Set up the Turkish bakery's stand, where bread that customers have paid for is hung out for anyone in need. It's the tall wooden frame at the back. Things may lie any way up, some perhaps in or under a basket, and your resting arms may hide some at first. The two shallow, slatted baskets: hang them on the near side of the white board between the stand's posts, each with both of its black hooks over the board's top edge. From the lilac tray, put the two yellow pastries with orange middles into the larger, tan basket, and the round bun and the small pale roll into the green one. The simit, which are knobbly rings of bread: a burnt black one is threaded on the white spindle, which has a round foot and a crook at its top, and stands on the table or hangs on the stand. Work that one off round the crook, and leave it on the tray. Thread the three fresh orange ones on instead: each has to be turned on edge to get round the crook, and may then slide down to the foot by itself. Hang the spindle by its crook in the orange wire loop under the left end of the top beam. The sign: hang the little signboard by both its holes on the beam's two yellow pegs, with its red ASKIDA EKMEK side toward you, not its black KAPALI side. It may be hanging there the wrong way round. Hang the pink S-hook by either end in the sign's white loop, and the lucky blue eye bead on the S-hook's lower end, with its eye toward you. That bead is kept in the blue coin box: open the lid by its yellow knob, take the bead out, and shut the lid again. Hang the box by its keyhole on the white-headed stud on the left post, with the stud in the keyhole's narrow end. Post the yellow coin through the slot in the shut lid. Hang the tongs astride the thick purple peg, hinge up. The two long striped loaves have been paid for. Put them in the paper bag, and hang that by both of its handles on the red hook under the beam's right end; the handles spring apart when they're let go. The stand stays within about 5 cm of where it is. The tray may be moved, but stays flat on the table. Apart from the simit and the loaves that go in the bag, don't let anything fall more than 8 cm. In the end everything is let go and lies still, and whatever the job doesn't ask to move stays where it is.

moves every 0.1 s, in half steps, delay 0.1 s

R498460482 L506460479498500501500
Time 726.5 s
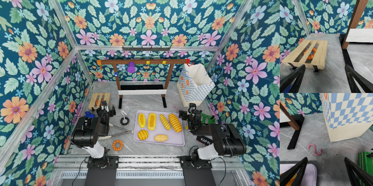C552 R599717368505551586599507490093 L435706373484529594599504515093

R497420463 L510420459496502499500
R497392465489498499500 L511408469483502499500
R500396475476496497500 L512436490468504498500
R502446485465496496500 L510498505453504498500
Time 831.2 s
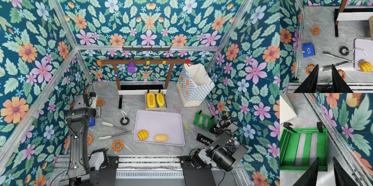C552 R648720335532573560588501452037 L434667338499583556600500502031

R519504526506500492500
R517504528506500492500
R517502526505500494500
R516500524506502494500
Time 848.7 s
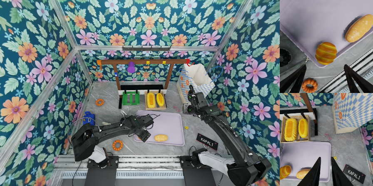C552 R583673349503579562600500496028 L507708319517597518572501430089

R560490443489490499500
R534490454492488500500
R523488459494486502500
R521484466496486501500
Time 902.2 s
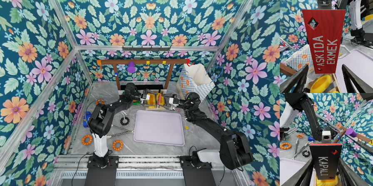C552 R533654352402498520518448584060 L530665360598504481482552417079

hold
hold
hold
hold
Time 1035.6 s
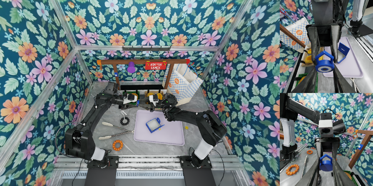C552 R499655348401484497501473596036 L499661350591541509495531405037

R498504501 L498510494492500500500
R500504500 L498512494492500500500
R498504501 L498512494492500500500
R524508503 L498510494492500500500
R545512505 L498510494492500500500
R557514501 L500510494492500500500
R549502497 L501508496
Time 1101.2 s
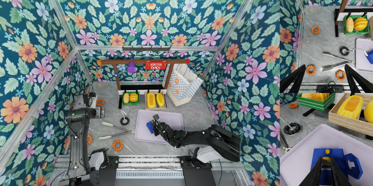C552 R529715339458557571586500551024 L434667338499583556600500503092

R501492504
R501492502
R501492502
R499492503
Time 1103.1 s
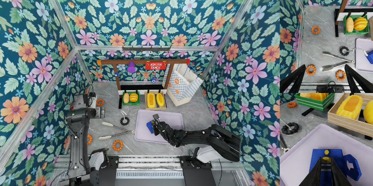C552 R529715340459557571587499550024 L434667338499583556600500503092

R499514496
R499512496
R501512496
R502512493
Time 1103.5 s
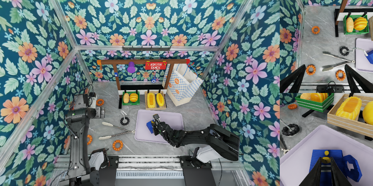C552 R529715341459555572587500550024 L434667338499583556600500503092

R502512493
R502512493
R502512493
R502512493
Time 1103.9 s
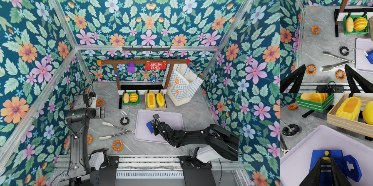C552 R529715341459555572587500550024 L434667338499583556600500503092

R502512493
R501506496497498497500
R501500497499500498500
R500496494497498497500
R500492492497498497500
R500492492497498497500
R502492493
R501492496
R501492496
R499492496
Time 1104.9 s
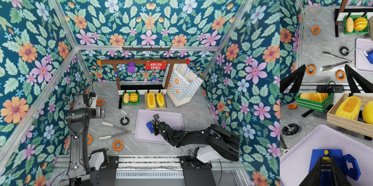C552 R529715340459556572587500550024 L434667338499583556600500503092

R499492496
R499492496
R497492499
R496492499
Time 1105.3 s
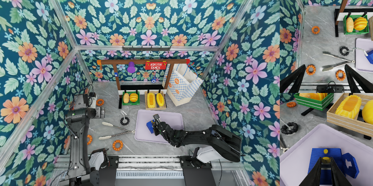C552 R530715340460558571587499550024 L434667338499583556600500503092

R494492500
R494492502
R494492502
R494492502
R496482501
R496470501
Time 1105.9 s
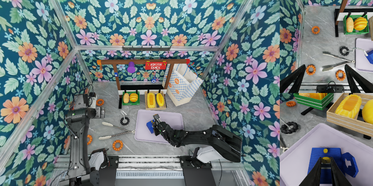C552 R530715340460558571587498550024 L434667338499583556600500503092

R493462504509502508500
R487454511516502516500
R483452514519502519500
R486452517521504521500
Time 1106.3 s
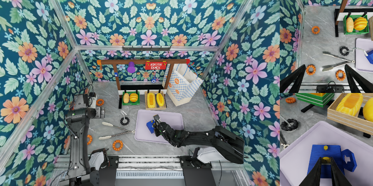C552 R531715338461560569586497551024 L434667338499583556600500503092

R488454514522506523500
R488454514524506522500
R488452516524506524500
R491452518524506524500
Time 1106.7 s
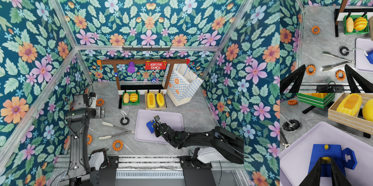C552 R531715337459558571586498551024 L434667338499583556600500503092

R491452518524506524500
R491452518524506522500
R490452516526506521500
R490452516526506521500
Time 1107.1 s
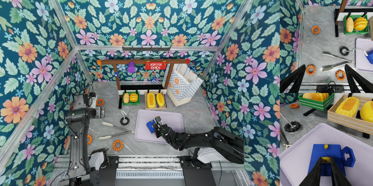C552 R532715337458554573586498551024 L434667338499583556600500503092

R490454516523506520500
R491456518523506520500
R493458517521506521500
R494462514521506519500
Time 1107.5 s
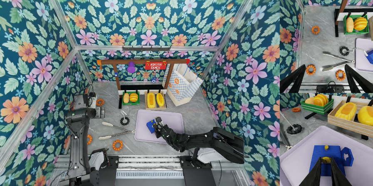C552 R532714336456549575586499551024 L434667338499583556600500503092

R494460514521506519500
R492458515521506521500
R495462512521506519500
R497468511520506517500
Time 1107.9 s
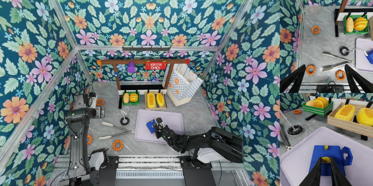C552 R532714336455546577586499551024 L434667338499583556600500503092

R497470509517504515500
R497474511517504514500
R495470512515506514500
R493472513515506514500
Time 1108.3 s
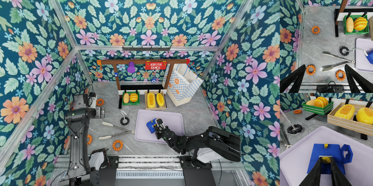C552 R533715336455545577586498551024 L434667338499583556600500503092

R495474512514506512500
R495478512512504513500
R497480511512504513500
R497480511512504511500
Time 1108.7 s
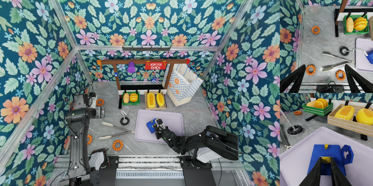C552 R532715336455543578586498551024 L434667338499583556600500503092

R497480511510504512500
R499480509509504510500
R499480509509504510500
R500480508509504508500
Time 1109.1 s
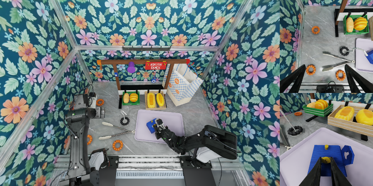C552 R532715336454542579586499551024 L434667338499583556600500503092

R499480509509504508500
R499480509509504508500
R497480509507504508500
R495482506505502509500
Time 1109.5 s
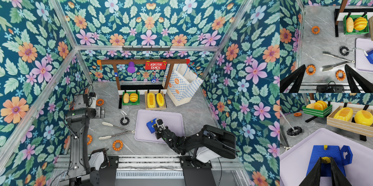C552 R532715336455540580587498550024 L434667338499583556600500503092

R495484504504502507500
R497488503
R498494501
hold
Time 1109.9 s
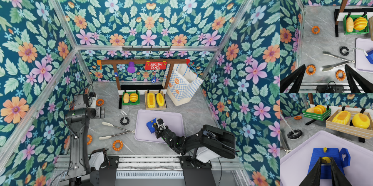C552 R532713337455537581587499549024 L434667338499583556600500503092

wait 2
R497500499
R498502501
R498504501
R498506501
R498508501
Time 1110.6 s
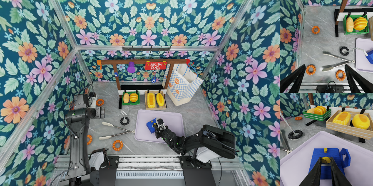C552 R532713337455536581587500549024 L434667338499583556600500503092

R498510501
R498508501
R498508501
R498506501
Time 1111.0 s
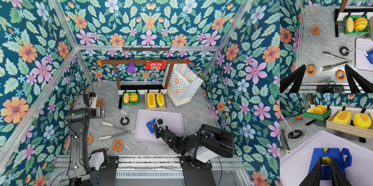C552 R532714337455537581587500549024 L434667338499583556600500503092

R500506500
R500504500
R499506498
R500506500
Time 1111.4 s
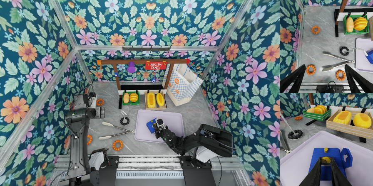C552 R531714337455536581587500549024 L434667338499583556600500503092

R500504500
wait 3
R500500500
hold
R500502500
R500504500
R500504500
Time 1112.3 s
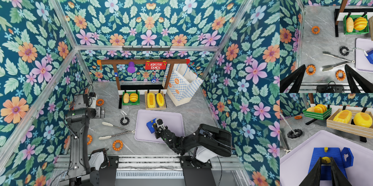C552 R531714337455537581587500549024 L434667338499583556600500503092

R502504499
R502504499
R502506499
R502508499
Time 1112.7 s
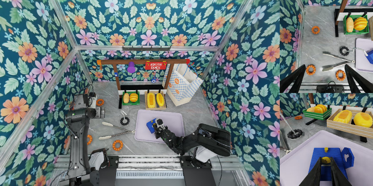C552 R531715337454536581587500549024 L434667338499583556600500503092

R502506499
hold
R502504499
R504506499
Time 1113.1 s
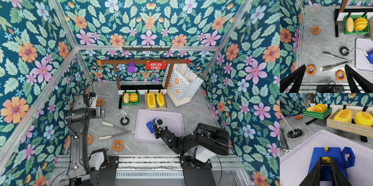C552 R531715337454536581587500549024 L434667338499583556600500503092

R504508499
R502506499
hold
hold
